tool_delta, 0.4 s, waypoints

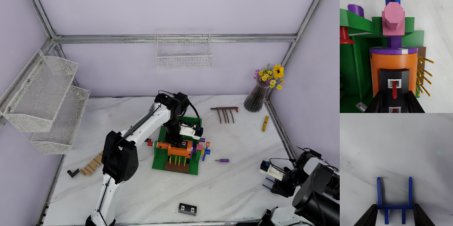R 465 861 302, -16 98 11, 61 1 79, 48. L 41 746 453, 23 97 -7, -16 -4 -99, 35. Camera 878, 0 77 64, 100 0 0

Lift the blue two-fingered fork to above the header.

R500502499499500500458 L500502504504500501465
